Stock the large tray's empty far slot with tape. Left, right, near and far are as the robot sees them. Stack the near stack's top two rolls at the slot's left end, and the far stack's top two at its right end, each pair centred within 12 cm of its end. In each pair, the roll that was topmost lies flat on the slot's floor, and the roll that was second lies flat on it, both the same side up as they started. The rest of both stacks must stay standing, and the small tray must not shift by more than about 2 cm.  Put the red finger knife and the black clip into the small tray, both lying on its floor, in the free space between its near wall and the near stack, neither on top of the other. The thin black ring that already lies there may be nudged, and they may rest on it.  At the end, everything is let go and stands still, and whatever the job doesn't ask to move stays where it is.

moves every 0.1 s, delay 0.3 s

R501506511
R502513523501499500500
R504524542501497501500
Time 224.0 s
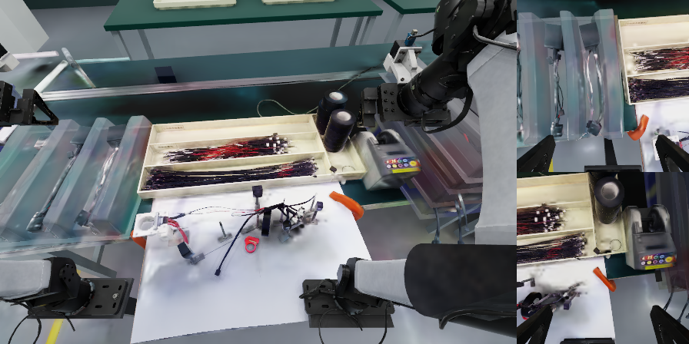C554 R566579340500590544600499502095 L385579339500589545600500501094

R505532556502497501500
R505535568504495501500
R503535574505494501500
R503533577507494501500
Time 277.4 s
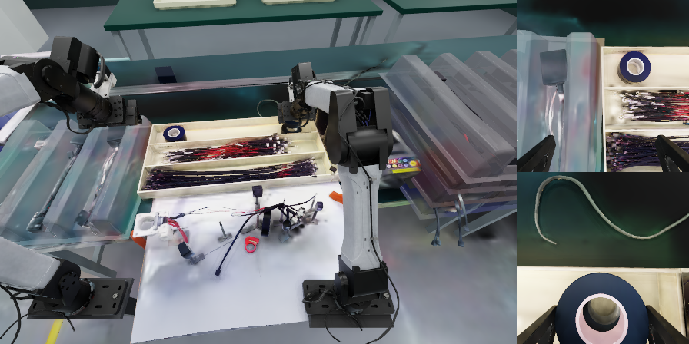C554 R533641416492583554599500514080 L405608371493586551599502511094

R502523496496500499490
R501515497497500500490
R501505498
R501497501
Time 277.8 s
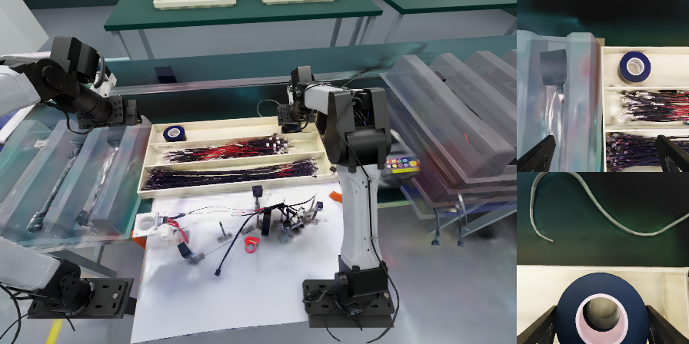C554 R533645415492584553599500514080 L405608371493586551599502511094

R501497501
R501497501
R500497501
R500497500
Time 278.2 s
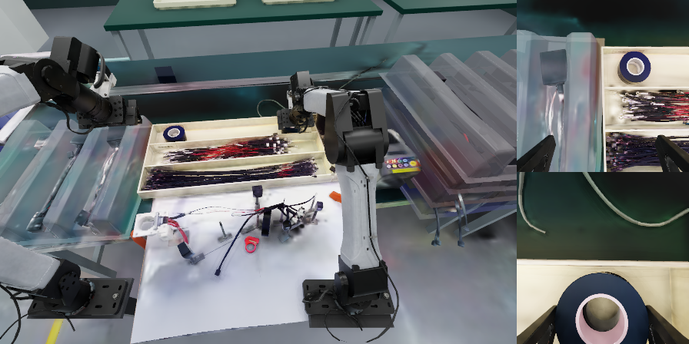C554 R533648414492586551599500514080 L405608371493586551599502511094

R499497500
R499497500
R499497500
R499497500
R499497500
R499498500
R500498500
R500498500
R500498500
R500498500
R500498500
R500498501500500500515
R500498501500500500515
R500497501500500500512
R500498501
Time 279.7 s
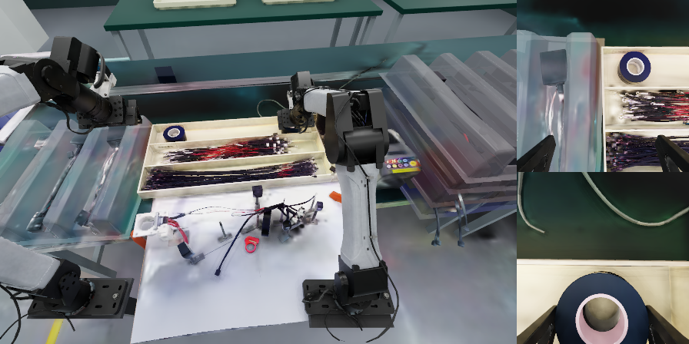C554 R534648414492586551599501514082 L405608371493586551599502511094

R500498501
R500498501
R500487498
R500476496
R501464493
R501455492
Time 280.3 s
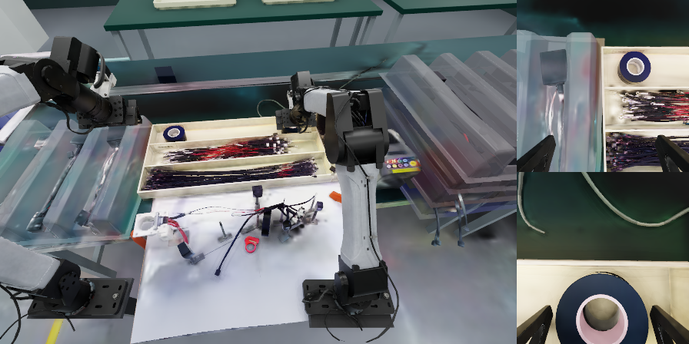C554 R534648415492586551599501514094 L405608371493586551599502511094

R501449492
R501451492
R508463478494495498460
R515475464488490496460
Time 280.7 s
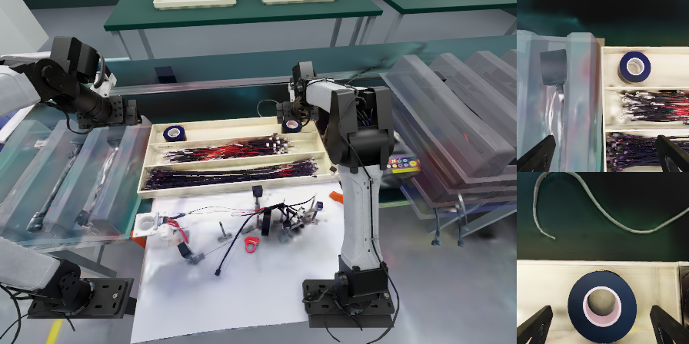C554 R534638414492585552599501514094 L405608371493586551599502511094

R525491442480483494460
R531499429476478493480
R533505419474473492489
R531510412472471492500
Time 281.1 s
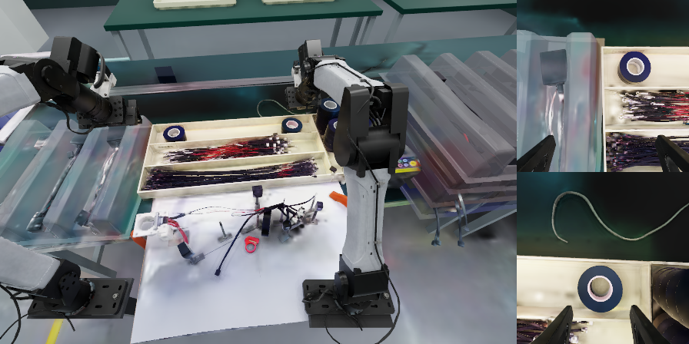C554 R536625410491586551598500519051 L405608371493586551599502511094

R529513410471469490500
R528513409471468489500
R527514412472468488500
R529514415473469487500
